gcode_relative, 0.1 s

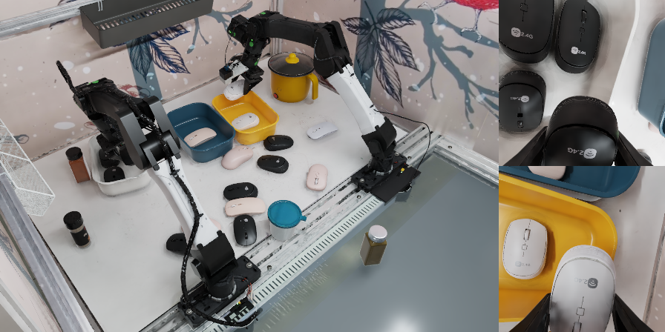R 511 -189 114, 23 23 -95, 97 2 25, 62. L 477 255 98, 12 -31 -94, -13 -95 30, 63. Camera -421 578 859, 55 -48 -68, -66 -75 -1

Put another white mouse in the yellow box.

T1 G91 G1 X0.9 Y0.3 Z-15.5 A0.1 B-0.1 C0.1 S43.9
T2 G91 G1 X0.0 Y0.4 Z-11.1 A-0.8 B0.2 C0.1 S44.6
